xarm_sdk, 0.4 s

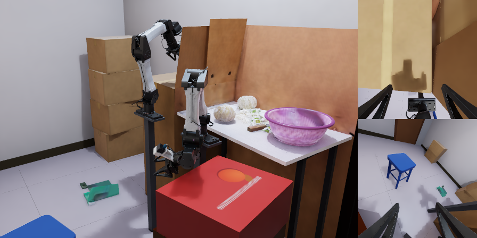R -296 -274 -42, -60 67 -43, 53 74 42, 73. L 270 273 314, 47 -2 -88, 1 -100 2, 95. Camera -991 -1301 598, 59 74 -32, 78 -62 0
right.set_servo_cartesian([-295.8, -274.1, -42.4, 136.0, -52.8, -178.1])
right.set_gripper_position(653)
left.set_servo_cartesian([270.2, 272.9, 314.4, 178.6, -28.1, 1.0])
left.set_gripper_position(850)

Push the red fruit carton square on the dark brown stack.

right.set_servo_cartesian([-294.2, -266.3, 45.3, 134.4, -54.3, -176.7])
right.set_gripper_position(847)
left.set_servo_cartesian([270.2, 272.8, 314.5, 178.6, -28.2, 1.0])
